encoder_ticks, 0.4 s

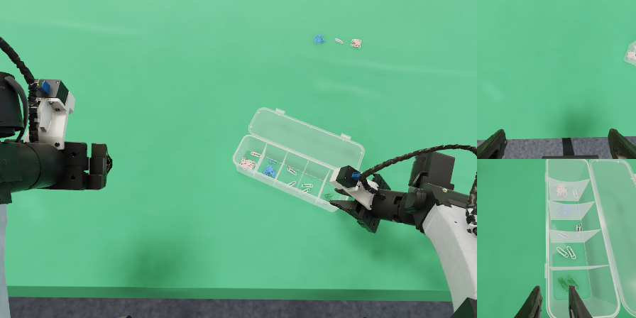R joints -18 82 48 -42 -46 -78, 290 -198 102, 38 63 -68, 89 -44 8, 27. L joints 12 76 98 -84 6 12, 272 269 301, 46 -1 -89, -2 -100 0, 93. Camera 49 13 779, 44 0 -90, 1 -100 0
1840,2984,2593,1571,1527,1160,27,2182,2918,3159,1087,2115,2181,93

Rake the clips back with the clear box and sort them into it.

1845,3002,2562,1606,1497,1147,27,2182,2918,3159,1087,2115,2181,93
